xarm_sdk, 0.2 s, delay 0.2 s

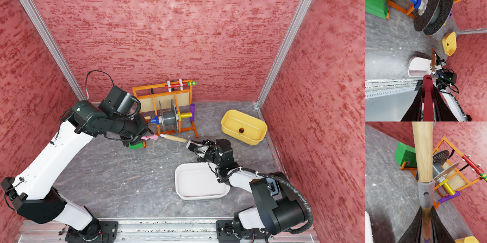R 335 -115 149, 68 68 -26, 67 -44 60, 16. L 251 56 338, 29 -51 -81, 38 -72 58, 20. Camera -131 -60 883, 63 -1 -77, -1 -100 0
right.set_servo_cartesian([334.8, -114.7, 149.5, 113.1, -49.4, 117.0])
right.set_gripper_position(143)
left.set_servo_cartesian([250.7, 56.1, 338.1, 144.3, -0.7, 28.8])
left.set_gripper_position(180)

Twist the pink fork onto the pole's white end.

right.set_servo_cartesian([331.7, -110.9, 152.4, 113.5, -52.0, 117.8])
right.set_gripper_position(0)
left.set_servo_cartesian([259.8, 39.3, 346.1, 140.3, -0.6, 28.3])
left.set_gripper_position(64)
